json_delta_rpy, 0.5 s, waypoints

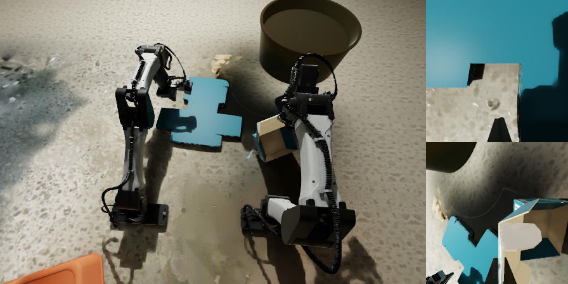R 289 -257 258, 57 -11 -81, -77 -40 -49, 3. L 495 165 61, -1 -24 -97, -99 10 -2, 0. Camera -166 -41 842, 50 2 -87, 4 -100 0

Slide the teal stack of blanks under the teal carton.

{"right": {"position": {"x": -2.9, "y": 25.3, "z": 21.2}, "rotation": {"roll": 0.2, "pitch": -2.0, "yaw": 16.4}, "grip": 0.00}, "left": {"position": {"x": -1.7, "y": 2.7, "z": -34.8}, "rotation": {"roll": 0.9, "pitch": 3.6, "yaw": 0.0}}}
